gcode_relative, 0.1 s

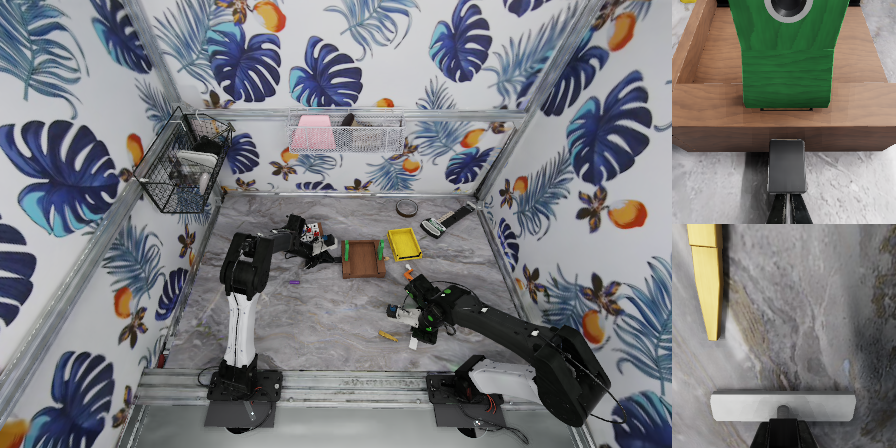R 150 -196 34, 3 7 -100, 94 -35 1, 16. L 408 77 23, 2 -81 -58, -100 -3 1, 3. Camera -137 54 907, 63 0 -78, 1 -100 0

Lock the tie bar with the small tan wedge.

T1 G91 G1 X1.0 Y-0.2 Z0.8 A-0.3 B0.0 C0.2 S0.5
T2 G91 G1 X0.0 Y0.0 Z0.0 A0.0 B0.0 C0.0 S3.1
